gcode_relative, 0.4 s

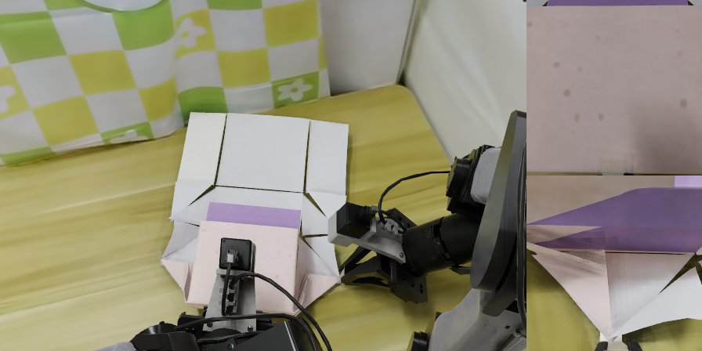R 177 -197 18, 23 69 -69, 94 -34 -3, 12. L 137 -41 72, 67 -26 -70, -36 -93 0, 13. Camera -125 0 726, 55 -15 -82, -26 -97 0

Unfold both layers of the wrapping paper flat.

T1 G91 G1 X-0.2 Y-0.2 Z-0.3 A0.0 B0.0 C0.0 S0.0
T2 G91 G1 X0.2 Y-0.2 Z0.4 A0.0 B0.0 C0.0 S7.1
